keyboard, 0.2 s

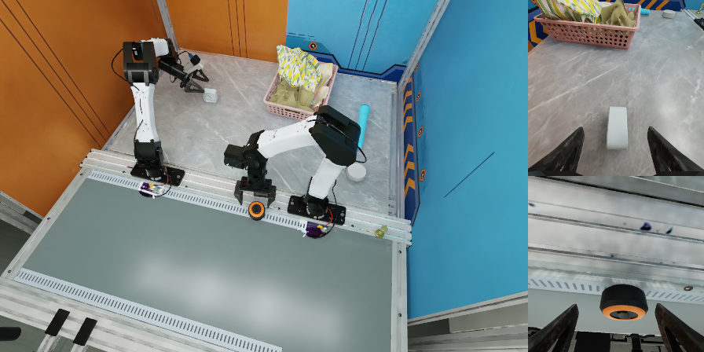R -36 855 439, -7 94 -33, 99 3 -11, 89. L -266 806 994, 85 51 -13, -14 -2 -99, 74. Camera 888, 0 84 54, 100 0 0

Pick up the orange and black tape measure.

R> f4 s1
